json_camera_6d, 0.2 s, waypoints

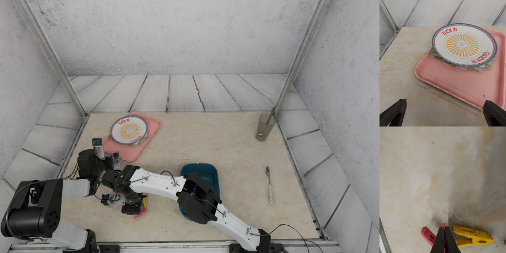R -224 338 831, -11 73 67, -1 -68 74, 4. L -384 129 947, -5 -35 93, 100 -3 5, 93. Camera 875, 0 -67 -74
{"right": {"position": [-0.224, 0.338, 0.831], "rotation": [-0.994, -0.075, -0.082, -0.010, -0.677, 0.736], "gripper": 0.004}, "left": {"position": [-0.384, 0.129, 0.947], "rotation": [-0.011, -0.935, -0.354, 0.999, -0.029, 0.046], "gripper": 0.093}}

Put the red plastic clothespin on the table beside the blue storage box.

{"right": {"position": [-0.222, 0.349, 0.837], "rotation": [-0.996, -0.057, -0.071, -0.016, -0.666, 0.746], "gripper": 0.000}, "left": {"position": [-0.384, 0.129, 0.947], "rotation": [-0.011, -0.935, -0.355, 0.999, -0.029, 0.046], "gripper": 0.094}}
